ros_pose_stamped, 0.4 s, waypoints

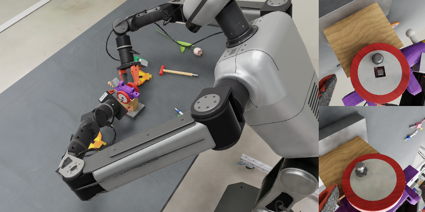R 444 -31 119, -52 50 -69, -76 11 64, 77. L 431 52 111, 20 -86 -46, 86 -7 50, 77. Camera -115 694 983, 34 -58 -74, -86 -50 0
right_pose: {position: {x: 0.4444, y: -0.0307, z: 0.1192}, orientation: {x: 0.545, y: -0.741, z: -0.387, w: 0.065}}
right_gripper: {position: 0.0769}
left_pose: {position: {x: 0.4312, y: 0.0516, z: 0.1111}, orientation: {x: 0.706, y: 0.481, z: -0.188, w: 0.485}}
left_gripper: {position: 0.0775}

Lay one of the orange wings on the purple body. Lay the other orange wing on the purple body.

right_pose: {position: {x: 0.4578, y: -0.0450, z: 0.1355}, orientation: {x: 0.544, y: -0.745, z: -0.382, w: 0.062}}
right_gripper: {position: 0.0778}
left_pose: {position: {x: 0.4282, y: 0.0710, z: 0.1225}, orientation: {x: 0.707, y: 0.480, z: -0.187, w: 0.485}}
left_gripper: {position: 0.0784}
